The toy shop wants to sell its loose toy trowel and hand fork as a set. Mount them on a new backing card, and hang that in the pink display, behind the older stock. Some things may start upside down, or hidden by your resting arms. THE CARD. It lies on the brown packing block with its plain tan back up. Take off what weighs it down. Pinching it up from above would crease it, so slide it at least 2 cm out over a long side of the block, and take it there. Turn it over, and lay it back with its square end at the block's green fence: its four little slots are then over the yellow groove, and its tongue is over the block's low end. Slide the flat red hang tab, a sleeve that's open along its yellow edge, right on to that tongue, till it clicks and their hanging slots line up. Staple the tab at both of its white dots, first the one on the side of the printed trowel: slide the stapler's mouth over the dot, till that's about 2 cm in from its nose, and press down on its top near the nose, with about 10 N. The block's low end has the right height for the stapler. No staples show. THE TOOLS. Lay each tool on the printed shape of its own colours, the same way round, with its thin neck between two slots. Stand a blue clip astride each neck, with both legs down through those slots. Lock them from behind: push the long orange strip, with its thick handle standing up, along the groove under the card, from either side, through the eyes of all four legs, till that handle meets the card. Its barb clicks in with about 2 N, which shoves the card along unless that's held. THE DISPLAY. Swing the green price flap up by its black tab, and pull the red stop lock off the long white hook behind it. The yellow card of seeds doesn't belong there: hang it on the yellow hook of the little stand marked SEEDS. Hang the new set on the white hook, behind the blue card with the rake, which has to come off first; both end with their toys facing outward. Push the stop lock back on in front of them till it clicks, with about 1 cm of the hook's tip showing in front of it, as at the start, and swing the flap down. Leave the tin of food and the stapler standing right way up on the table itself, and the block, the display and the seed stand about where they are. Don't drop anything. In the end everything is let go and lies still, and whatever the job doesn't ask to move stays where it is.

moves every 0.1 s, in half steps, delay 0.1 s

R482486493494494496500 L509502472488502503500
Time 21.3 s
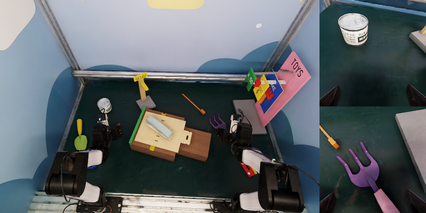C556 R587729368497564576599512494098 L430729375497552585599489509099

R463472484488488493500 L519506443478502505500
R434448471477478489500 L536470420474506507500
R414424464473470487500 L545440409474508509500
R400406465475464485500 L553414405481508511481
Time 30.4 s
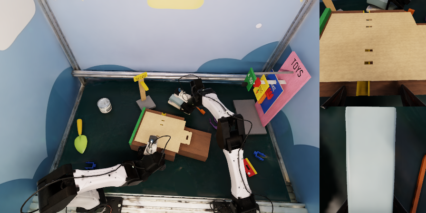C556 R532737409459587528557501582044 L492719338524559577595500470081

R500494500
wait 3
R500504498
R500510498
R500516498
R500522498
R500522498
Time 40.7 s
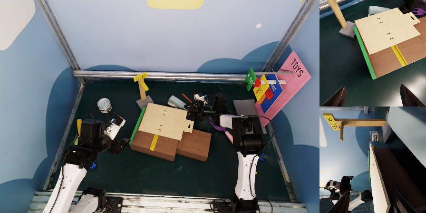C556 R530716391401508513508600498060 L457691343546567558578500438080

R500500500500498500460
R500500500500500500460
R500502498500500500479
R500502498500500500493
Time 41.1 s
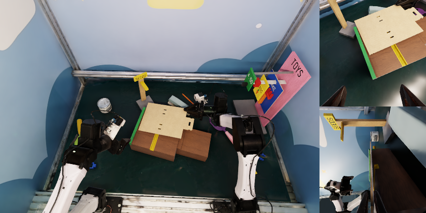C556 R530715391401508513508600498005 L457691343546567558578500438080

hold
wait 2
R499468490512498495497
R501432480524498491497
R498396468545496482497
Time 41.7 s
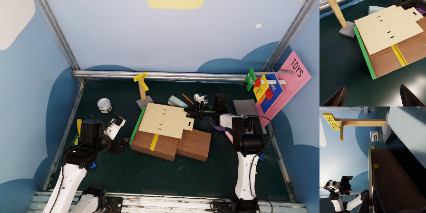C556 R530715390401509513508600499004 L457691343546567558578500438080

R498366460567496474497
R494346456585494470497
R494342454593494469497
R493354450594492467497
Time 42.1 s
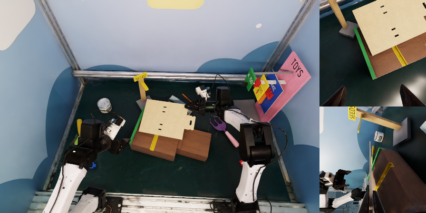C556 R529697386402515514519594529004 L457692343546567558578500438080

R493368446594494465497
R491384442594494465497
R491394438594494465497
R491418434590492463497
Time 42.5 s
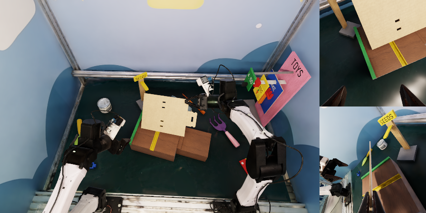C556 R527678379405523519530566569004 L457692343546567558578500438080

R492438432588492463497
R492456430586492461497
R492470428586492461497
R490476432590492461497
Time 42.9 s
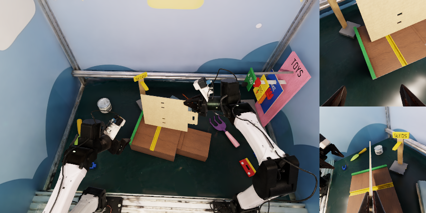C556 R524668368408529526533524591004 L457692343546567558578500438080

R491476436596494463497
R493482440598494463497
R493484446600494465497
R495490450602492467497
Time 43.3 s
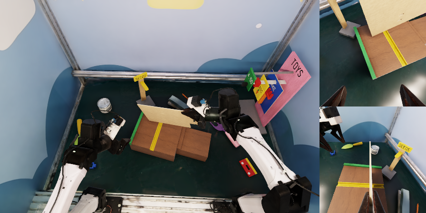C556 R521667356412534532526478594004 L457692343546567558578500438080

R496498454602492467497
R496508454602492467497
R496512456604490468497
R498520460606490468497
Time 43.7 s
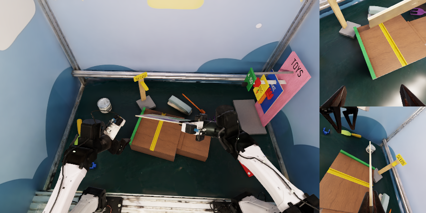C556 R518673346414533539510436576004 L457692343546567558579500438080

R500524466607490470497
R500530470605490474497
R503534474601490479497
R503538480585492484497
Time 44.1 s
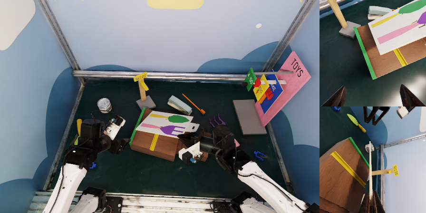C556 R517686337415531544489410543004 L457692343546567558579500438080

R501540486571494488497
R502534494554498495497
R502534500538500498497
R501520510526502503497
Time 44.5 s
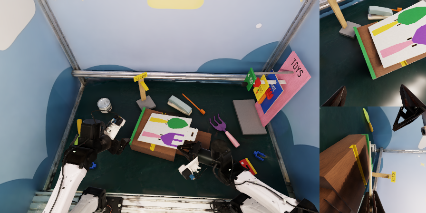C556 R518701332416529545477404518004 L457692343546567558579500438080

R499510514518504505497
R499498512512504505497
R502490508508504506497
R502486506506504506497
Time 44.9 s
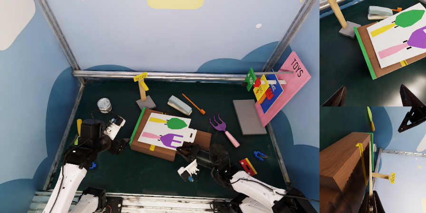C556 R517705332416527547475404511004 L457692343546567558579500438080

R504486504506504506497
R504486504506504506497
R502486504506504506497
R502484504504504506497
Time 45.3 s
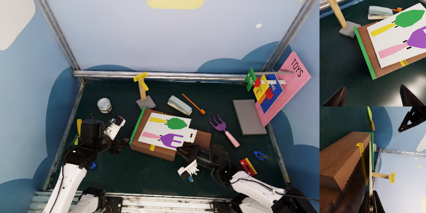C556 R517705333416526547476404511004 L457692343546567558579500438080

R500484504504502506497
R500488502
R500492500
R500496500
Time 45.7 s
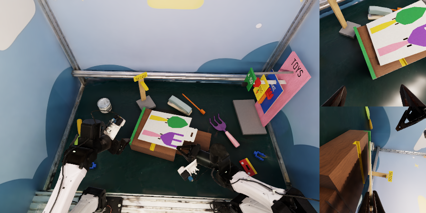C556 R517704333416524549477403508004 L457692343546567558579500438080

hold
hold
hold
hold
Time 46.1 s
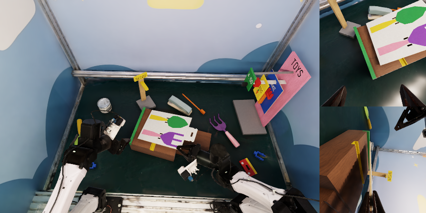C556 R517703333416523549478403509004 L457692343546567558579500438080

R504508498
R506514496500496500497
R506522494
R504524494
R502518496
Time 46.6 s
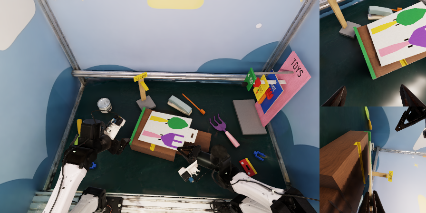C556 R518705332415523548478403509004 L457692343546567558579500438080

R500510498
R500502500502496500517
R500504500502496500517
R500506500500496498513
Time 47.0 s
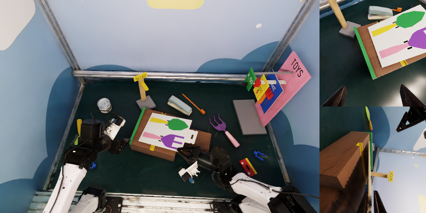C556 R518706332415522548479403508013 L457692343546567558579500438080

R500510500
R500510500
R500508500
R500506500500500500540
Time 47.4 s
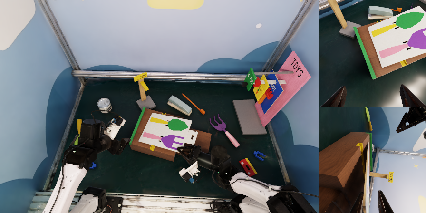C556 R518707332415522547479403508019 L457692343546567558579500438080

R500506500498500504540
R502508500498502506540
R502508498500502506536
R502502498502502508526
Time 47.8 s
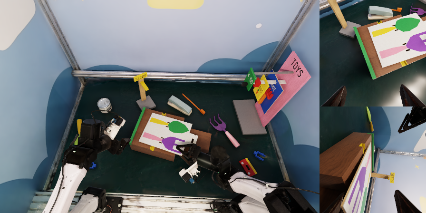C556 R518709332414523546479403508077 L457692343546567558579500438080

R502498500503502510509
R502500500501502510500
R502504500500502508500
R502500500500502508500
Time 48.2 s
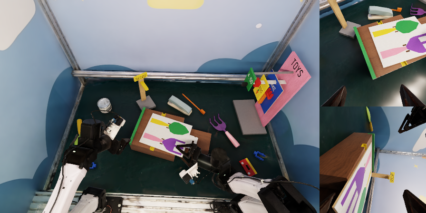C556 R519710331414521547481402507095 L457692343546567558579500438080

R502496500500500506500
R523504485492500500500
R544516470484500495500
R556520465464508492500
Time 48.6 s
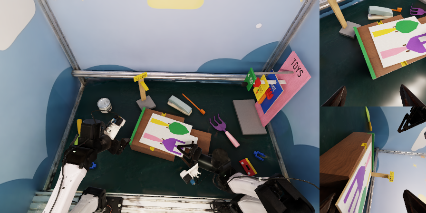C556 R521710331414519547482402507095 L457692343546567558579500438080

R554528467445512491500
R555542487421532490500
R563554509401552491500
R561552515393560490460
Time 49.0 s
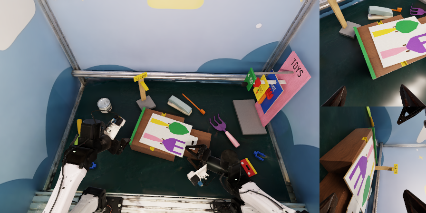C556 R529708329418527551483404523095 L457692343546567558579500438080

R565548515391564490460
R567546509393564490468
R566544503395564489488
R566542497395562489494
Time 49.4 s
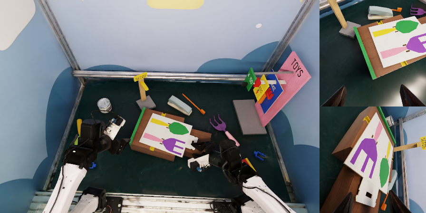C556 R536709334433553553493425566048 L457692343546567558579500438080

R564538493395562489500
R564530495399560489500
R560524497403558489500
R552522503419550488500
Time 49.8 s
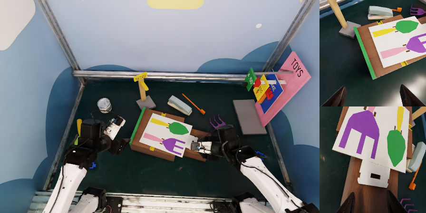C556 R544712339449576539514462591045 L457692343546567558579500438080

R543520510431540490500
R534524498443530491500
R529522488452524493500
R523516475464516494500
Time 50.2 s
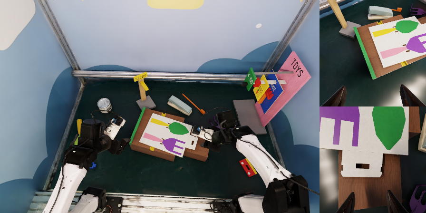C556 R549714345457587524531489595045 L457692343546567558579500438080

R515508471476512493500
R509504474482508495500
R507502478486506495500
R507500480488504495500
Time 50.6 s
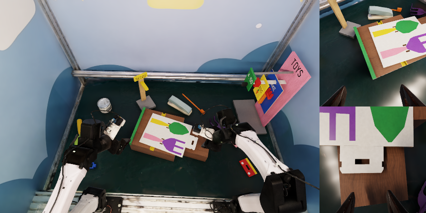C556 R551716344459589519535496594045 L457691343546567558579500438080

R507500482490504495500
R507500484492502496500
R505502488494502496500
R504500492
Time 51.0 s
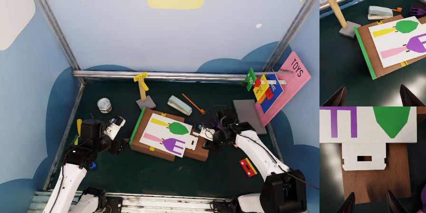C556 R551716343460590516537499593045 L457691343546567558579500438080

hold
hold
hold
hold
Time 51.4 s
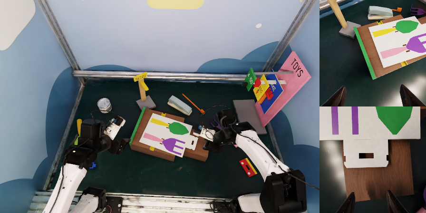C556 R552716342461591515537501593045 L457691343546567558579500438080

R498522494500496500500
R499544488
R491554486498494500500
R483554487
R473526511506496500500
R467510528510498499500
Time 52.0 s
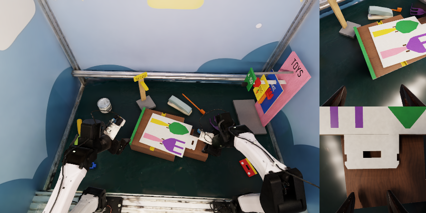C556 R551721340461591513536501593045 L457691343546567558579500438080

R477506525508500500500
R487504521
R483502519
R475502519
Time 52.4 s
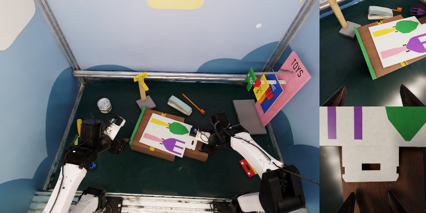C556 R548722342462591516535499594045 L457691343546567558579500438080

R465502522
R463502528502496500500
R465504528500492500500
R467506526498490500500
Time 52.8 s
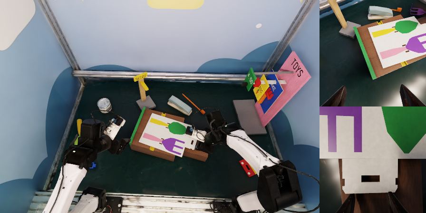C556 R543721345462591515533498594045 L457691343546567558579500438080

R469508524498490500500
R467506520498490502500
R469506516496492502500
R471504512496494504500
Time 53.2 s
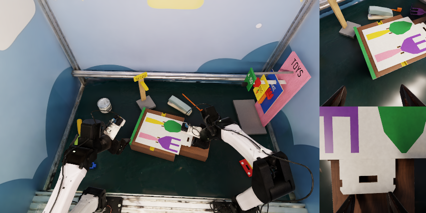C556 R539721349461591514531499595045 L457691343546567558579500438080

R478506503496496504500
R486506497
R490506497
R490506497
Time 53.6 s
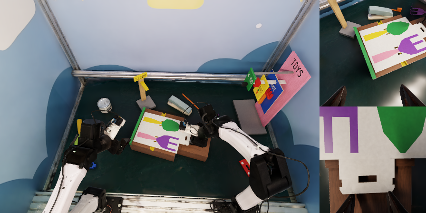C556 R537721351461591513529499596045 L457691343546567558579500438080

R490506497
R490506497
R490506497
R492502496
R494500498
R496500500
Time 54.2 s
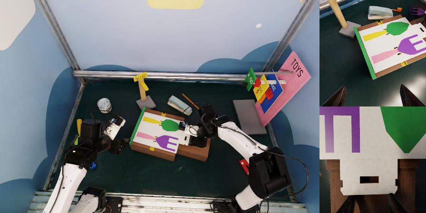C556 R536722350460591511529501596045 L457691343546567558579500438080

hold
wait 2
R520472495504500500500
R542444490
R577436474498532496500
